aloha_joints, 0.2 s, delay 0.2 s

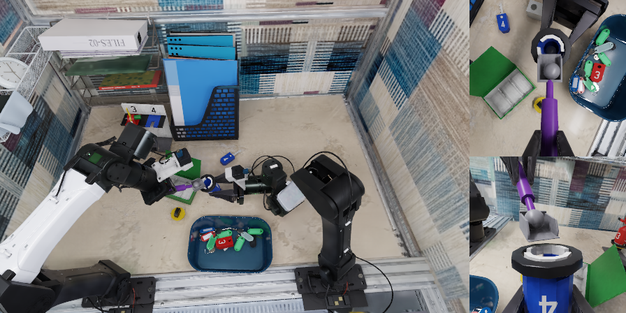R joints 33 110 33 78 -57 -6, 253 24 137, 0 100 0, 99 0 12, 40. L joints -32 70 76 -71 13 31, 208 131 229, 20 -42 -89, -91 -42 -1, 16. Camera -148 -19 889, 56 -3 -83, -6 -100 0
[-0.560, 1.222, 1.323, -1.245, 0.233, 0.532, 0.17, 0.568, 1.920, 0.582, 1.361, -0.992, -0.109, 0.43]

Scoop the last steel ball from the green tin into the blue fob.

[-0.594, 1.290, 1.404, -1.329, 0.182, 0.507, 0.00, 0.568, 1.920, 0.582, 1.361, -0.992, -0.109, 0.00]
